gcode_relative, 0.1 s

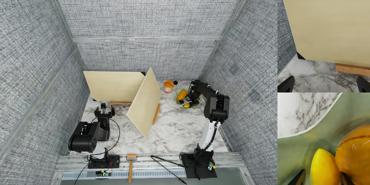R 415 -364 47, 4 5 -100, 97 24 5, 52. L 354 339 127, 97 22 -13, 20 -97 -12, 94. Camera -138 72 883, 64 0 -77, -2 -100 -1

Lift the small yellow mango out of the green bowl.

T1 G91 G1 X0.0 Y0.0 Z0.0 A0.0 B0.0 C0.0 S51.8
